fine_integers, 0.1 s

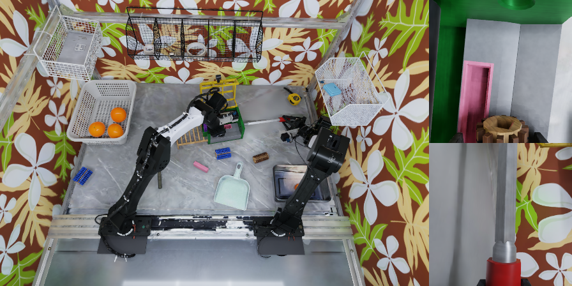R 488 -385 69, 72 66 -20, 23 5 97, 24. L 431 -75 56, 21 -36 -91, -96 -27 -11, 50. Camera -161 -26 981, 49 -2 -87, 0 -100 2
48751,-38534,6869,9819,19056,16357,2404,43099,-7479,5650,23128,-17884,5837,5015

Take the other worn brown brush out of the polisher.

48758,-38542,6876,9799,19051,16346,1788,42870,-7488,5745,23041,-17975,5793,4507
